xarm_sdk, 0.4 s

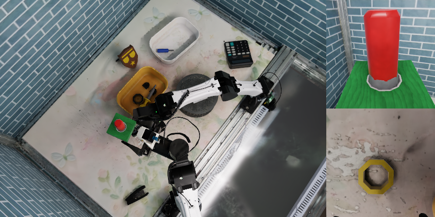R 296 160 86, 9 33 -94, 97 -26 0, 69. L 276 254 436, 97 24 0, 24 -97 2, 72. Camera 72 344 1417, 17 -21 -96, -79 -62 0
right.set_servo_cartesian([295.6, 159.7, 86.4, 180.0, -20.0, 74.9])
right.set_gripper_position(631)
left.set_servo_cartesian([276.4, 254.3, 436.2, 97.1, -88.6, 96.9])
left.set_gripper_position(653)

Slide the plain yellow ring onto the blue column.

right.set_servo_cartesian([295.7, 175.2, 49.5, 179.9, -20.8, 72.3])
right.set_gripper_position(632)
left.set_servo_cartesian([276.4, 254.3, 436.1, 98.0, -88.6, 96.0])
left.set_gripper_position(281)
